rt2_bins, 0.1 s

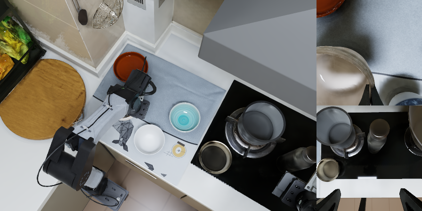R 279 -289 271, 49 0 -87, -1 -100 0, 92. L 298 253 67, 20 6 -98, 18 -98 -2, 4. Camera 42 7 1055, 29 17 -94, 51 -86 0

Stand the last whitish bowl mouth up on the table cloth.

0 128 128 128 128 128 128 0 128 128 129 128 128 128 255
